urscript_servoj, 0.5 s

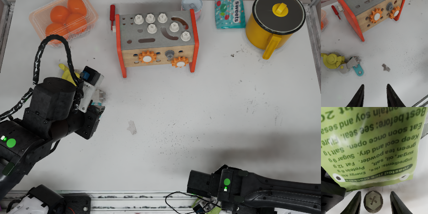R joints 75 73 30 -57 14 -52, 71 -197 21, 18 -22 -96, 78 62 1, 43. L joints -29 57 58 -51 1 0, 239 165 228, 54 -33 -78, -51 -86 1, 32. Camera 12 10 876, 33 -1 -94, 0 -100 1
servoj([1.3062, 1.2667, 0.5196, -0.9919, 0.2505, -0.9102]) # right
rq_move(137) # right
servoj([-0.5148, 0.9888, 1.0096, -0.8950, 0.0121, 0.0042]) # left
rq_move(167) # left

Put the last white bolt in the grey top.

servoj([1.3042, 1.2603, 0.5140, -1.0112, 0.2489, -0.9098]) # right
rq_move(136) # right
